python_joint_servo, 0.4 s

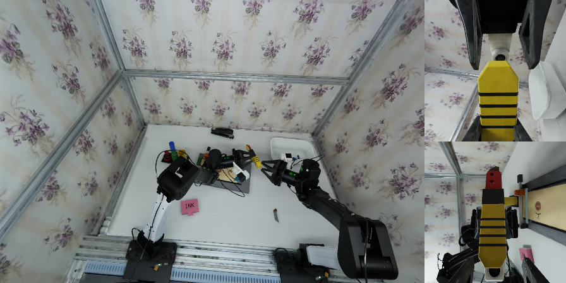R joints 2 78 33 25 -56 72, 331 -150 200, 49 85 -19, -7 -18 -98, 49. L joints -35 129 68 73 43 76, 385 -103 194, 19 -97 16, -7 -17 -98, 30. Camera -127 58 889, 65 4 -76, 7 -100 1
right.servo_j([0.030, 1.362, 0.581, 0.428, -0.980, 1.258])
right.gripper.move(0.049)
left.servo_j([-0.613, 2.245, 1.194, 1.267, 0.758, 1.322])
left.gripper.move(0.030)

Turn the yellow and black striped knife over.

right.servo_j([0.096, 1.394, 0.591, 0.515, -0.878, 1.312])
right.gripper.move(0.050)
left.servo_j([-0.613, 2.245, 1.194, 1.265, 0.758, 1.322])
left.gripper.move(0.023)
